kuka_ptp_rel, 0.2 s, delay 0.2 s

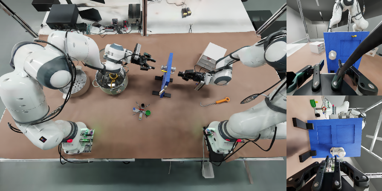R joints -7 28 6 -144 100 93 98, 422 -264 144, 20 98 0, 1 0 100, 22. L joints -37 33 0 -105 -100 120 138, 462 -56 208, -17 -95 -27, -98 18 -1, 56. Camera -51 22 935, 35 1 -94, 0 -100 -1

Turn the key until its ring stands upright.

R: GRIP(21.7)
L: PTP_REL {A1 -1.02, A2 1.55, A3 0.13, A4 1.89, A5 -0.01, A6 0.13, A7 -0.35}
L: GRIP(56.4)
